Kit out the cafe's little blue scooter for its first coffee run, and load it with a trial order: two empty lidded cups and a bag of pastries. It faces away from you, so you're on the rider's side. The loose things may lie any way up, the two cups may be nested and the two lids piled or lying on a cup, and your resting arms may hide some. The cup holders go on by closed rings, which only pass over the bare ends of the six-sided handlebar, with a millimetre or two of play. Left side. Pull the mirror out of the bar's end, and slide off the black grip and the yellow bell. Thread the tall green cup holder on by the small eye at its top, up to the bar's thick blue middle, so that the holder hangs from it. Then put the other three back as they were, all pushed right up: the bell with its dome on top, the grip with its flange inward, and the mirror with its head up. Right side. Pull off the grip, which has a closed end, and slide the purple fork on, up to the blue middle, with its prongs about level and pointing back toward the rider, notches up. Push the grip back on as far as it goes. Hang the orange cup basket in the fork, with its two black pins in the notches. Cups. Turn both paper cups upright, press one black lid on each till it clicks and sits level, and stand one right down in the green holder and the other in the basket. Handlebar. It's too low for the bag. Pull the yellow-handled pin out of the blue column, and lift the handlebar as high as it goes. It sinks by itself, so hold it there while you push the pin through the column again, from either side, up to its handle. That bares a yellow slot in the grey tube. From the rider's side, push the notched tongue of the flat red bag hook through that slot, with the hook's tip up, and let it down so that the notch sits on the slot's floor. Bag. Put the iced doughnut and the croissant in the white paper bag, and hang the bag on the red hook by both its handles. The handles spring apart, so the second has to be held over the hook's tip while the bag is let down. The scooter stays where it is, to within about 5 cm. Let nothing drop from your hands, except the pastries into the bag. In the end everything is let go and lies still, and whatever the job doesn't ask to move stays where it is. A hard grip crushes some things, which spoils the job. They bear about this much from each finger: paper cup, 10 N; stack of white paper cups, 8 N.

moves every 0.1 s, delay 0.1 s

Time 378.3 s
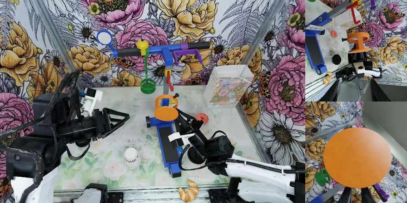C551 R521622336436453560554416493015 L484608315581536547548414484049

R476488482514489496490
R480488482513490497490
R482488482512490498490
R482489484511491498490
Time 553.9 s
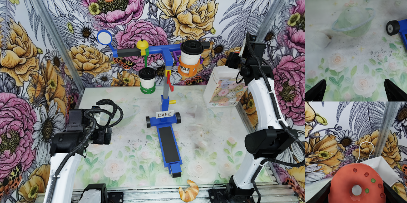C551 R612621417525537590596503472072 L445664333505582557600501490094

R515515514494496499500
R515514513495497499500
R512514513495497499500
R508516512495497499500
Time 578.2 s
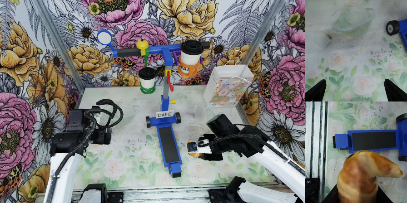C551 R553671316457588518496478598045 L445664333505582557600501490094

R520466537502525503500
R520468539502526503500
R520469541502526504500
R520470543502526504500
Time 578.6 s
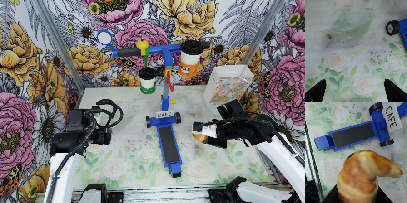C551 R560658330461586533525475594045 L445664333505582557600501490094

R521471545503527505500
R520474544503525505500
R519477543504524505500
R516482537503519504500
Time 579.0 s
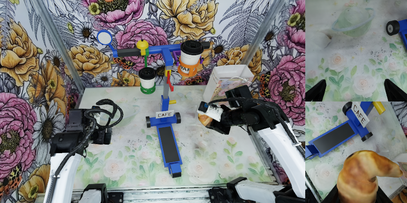C551 R566649343467583545549474584045 L445664333505582557600501490094

R515483539504519504500
R517481542505519505500
R516482541506518505500
R518481544507519506500
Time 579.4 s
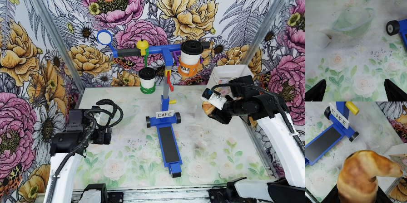C551 R570645353473582551563475573045 L445664333505582557600501490094

R518481546508519506500
R518480547509518506500
R519480549510518506500
R520480550510519506500
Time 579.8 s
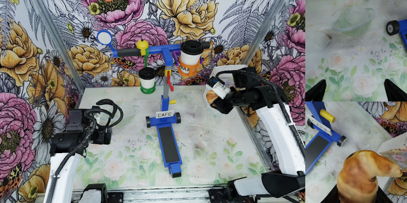C551 R575641364479579557575476561045 L445664333505582557600501490094

R521480549510518506500
R522480550511518507500
R525481550512519507500
R524481548512518506500
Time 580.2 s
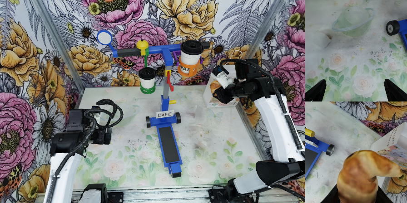C551 R581638376485575564586477546045 L445664333505582557600501490094

R526481549513518507500
R528480550513518507500
R529481548513517507500
R530480549514518507500
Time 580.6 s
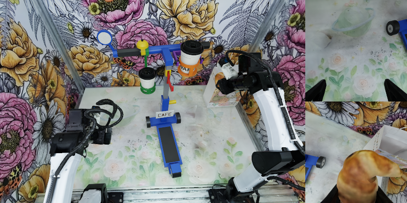C551 R587635386491571570592480533045 L445664333505582557600501490094

R531480549515518507500
R530480547515517506500
R533480547515517506500
R536480546516517507500
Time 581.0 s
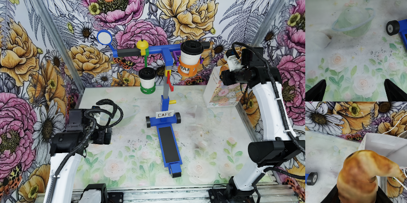C551 R595632399499564577598484515045 L445664333505582557600501490094

R535480542516517506500
R538481541517517507500
R537480540517516506500
R537479538517515506500
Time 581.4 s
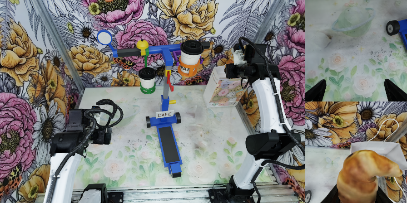C551 R604630408507557582599490499045 L445664333505582557600501490094

R529481531515512504500
R524483526513510503500
R522483524513509503500
R523483524513509503500
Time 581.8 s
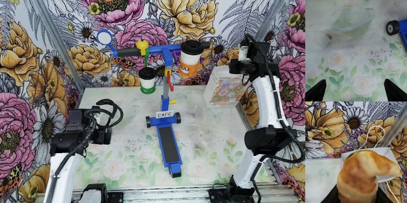C551 R610627414512552585599494490045 L445664333505582557600501490094

R524486523511509502500
R521487521510508502500
R518487519510507501500
R517489517509507501500
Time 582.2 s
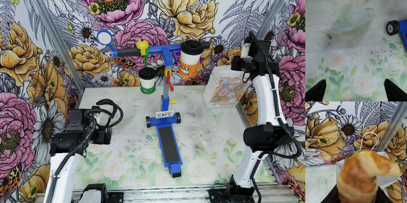C551 R614626418515548586599497484045 L445664333505582557600501490094

R518489516509507501500
R519489517509507501500
R518490516509506501500
R515490514508505500500
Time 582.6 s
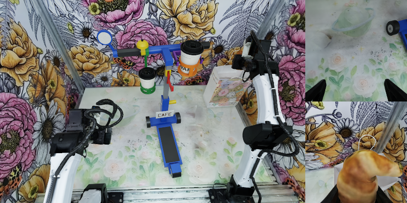C551 R616625420518547587598499480045 L445664333505582557600501490094

R512490512508504500500
R511490512507503499500
R510491511507503499500
R510491511507503499500
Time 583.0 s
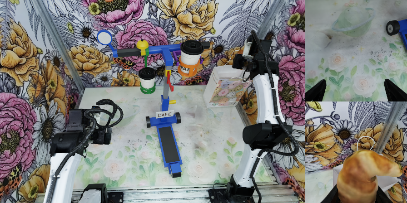C551 R617625420518545587598500480045 L445664333505582557600501490094

R509493509506503499500
R507496508504502500500
R504499505
R501501503
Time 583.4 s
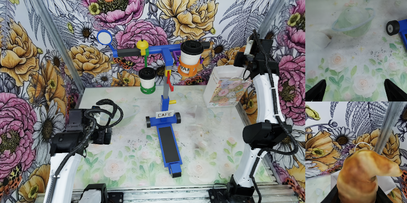C551 R619623423521541589597500477045 L445664333505582557600501490094

hold
R499495498
R499495498
R499496498
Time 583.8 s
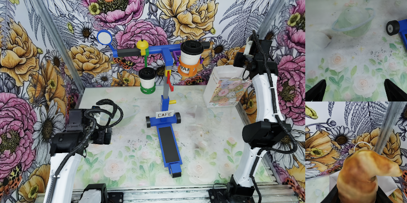C551 R619624423521542589597500477045 L445664333505582557600501490094

R499497498
R499498498
R499498498
R499498498
R499499498
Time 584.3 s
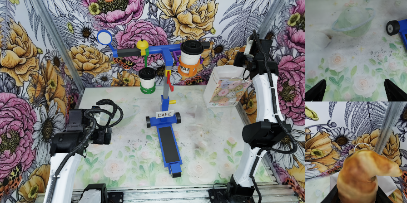C551 R619623423521541589597501477045 L445664333505582557600501490094

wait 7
R501511506
R503521512
R502520512
R503518515
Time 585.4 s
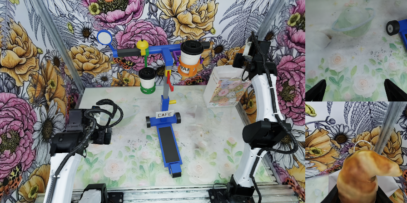C551 R619629425521544587597500477045 L445664333505582557600501490094

R504512516504500499500
R505514518504500499500
R504513514
R504509513503500499500
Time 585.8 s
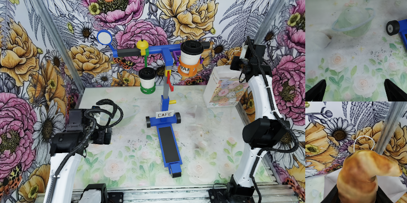C551 R620633428521543588597500477045 L445664333505582557600501490094

R504511513
R504514513
R505517513
R505517513
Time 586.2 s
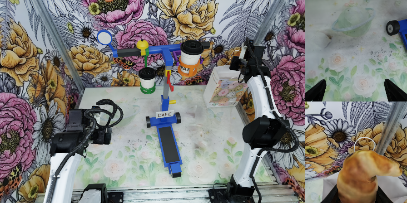C551 R620633429521541589597500477045 L445664333505582557600501490094

R505518514
R505521514
R504523514
R504524513
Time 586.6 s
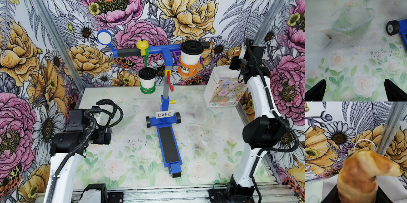C551 R620633430521539590597501477045 L445664333505582557600501490094

R504522512
R504520511
R504519510
R503517508
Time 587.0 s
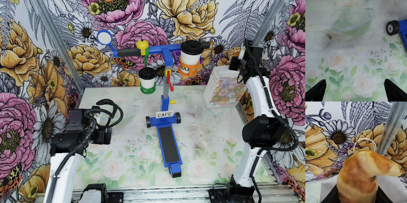C551 R621636432521540589597501477045 L445664333505582557600501490094

R502512505
R500503502
R500498500
R500497500
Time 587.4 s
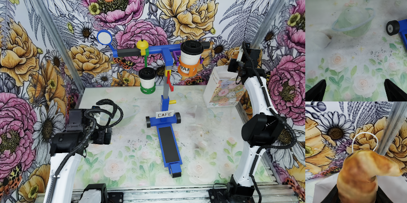C551 R621639433521541589597500476045 L445664333505582557600501490094

R500498499
R500498499
hold
R500498499
R500498499
R500498499
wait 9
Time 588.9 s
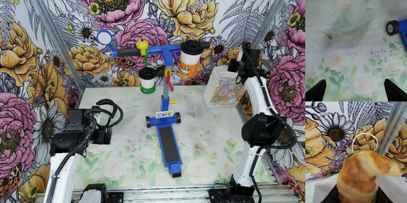C551 R621639433521541589597500476045 L445664333505582557600501490094

R500498499
hold
hold
hold
R500500500500499500540
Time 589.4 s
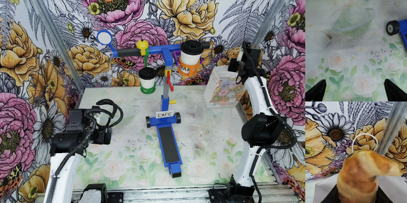C551 R621639433521541589597500476045 L445664333505582557600501490094

R499500500500499500540
R500500500500500500532
R499499500500500500510
R499500500500500500505
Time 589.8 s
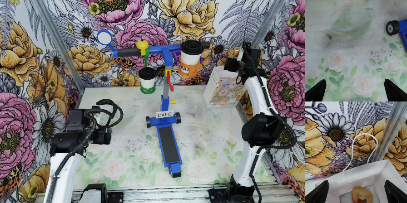C551 R622639433521541589597500477093 L445664333505582557600501490094

hold
hold
hold
hold
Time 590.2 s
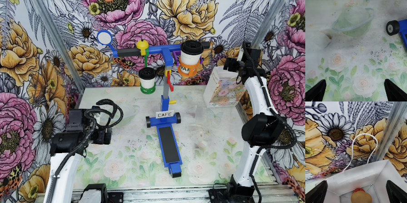C551 R622639433521541589597500477093 L445664333505582557600501490094

hold
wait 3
R498485489
R495470479
R493454469
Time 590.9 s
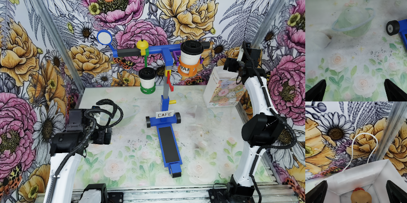C551 R621639432521543588597500477093 L445664333505582557600501490094

R492441461
R498447455505497501495
R503463452506494503495
R506482455505491504495
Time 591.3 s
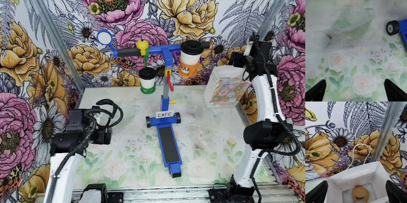C551 R620622420519538590598502479089 L445664333505582557600501490094

R512495461509491503495
R511501466513489503495
R506503470515488502495
R505499473520488501495
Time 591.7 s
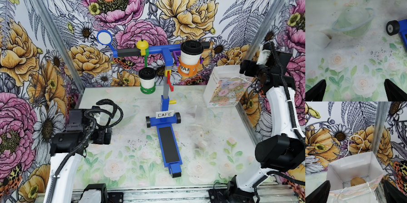C551 R627626405512536592598508484083 L445664333505582557600501490094

R503499474524488499495
R502502475523489498495
R501505478524490497495
R501506480525491496495
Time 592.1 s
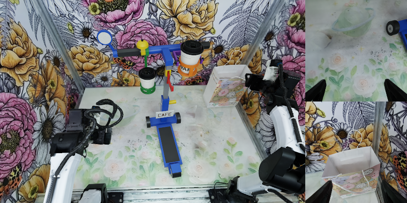C551 R630633395505521598599511492076 L445664333505582557600501490094

R500511479525492496495
R501513481526493495495
R500511484526494494495
R499507487525494493495
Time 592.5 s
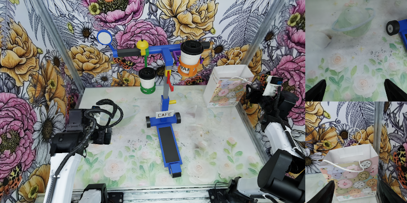C551 R632645388501504600599511499068 L445664333505582557600501490094

R498496492520495494495
R500497500517497494495
R501500504514498495495
R502508506512499497495
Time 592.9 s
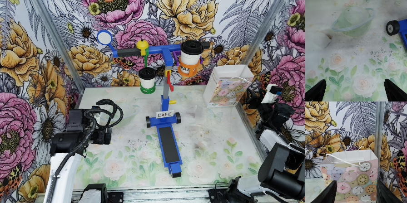C551 R633645387498489599600505503062 L445664333505582557600501490094

R502514505508499499495
R502511503507499499495
R501508502507500499495
R500509502506500500495
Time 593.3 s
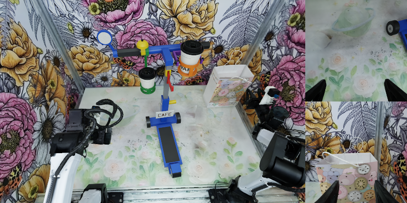C551 R634647390497481598600502504055 L445664333505582557600501490094

R501513503505500501495
R503514503504500501495
R502513502503500502495
R501510500501501502495
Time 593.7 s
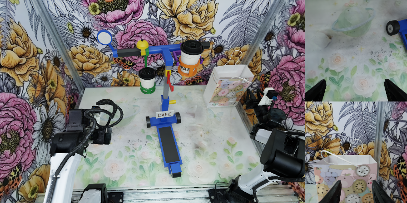C551 R635649391496475597600499504047 L445664333505582557600501490094

R501507499501501502495
R501508499500501503495
R501509499499501503495
R501511500498501504495
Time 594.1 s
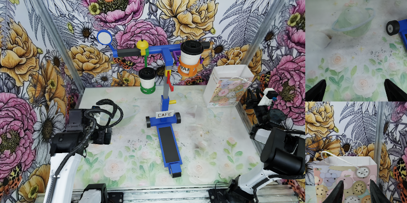C551 R635648391496473596600498504040 L445664333505582557600501490094

R501511500498501503495
R501508501498500503495
R500505501
hold
